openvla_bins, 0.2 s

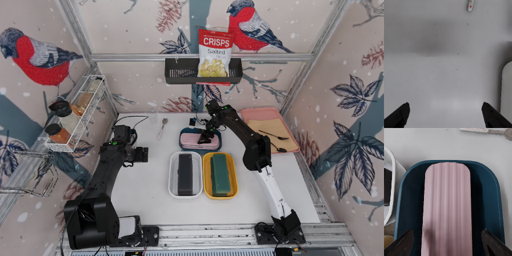R 44 45 988, -54 52 66, 6 -76 65, 88. L -266 136 834, -1 26 97, 100 -2 1, 91. Camera 882, 1 -64 -77

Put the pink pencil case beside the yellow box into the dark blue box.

141 126 117 127 131 131 249 128 128 128 128 128 128 255
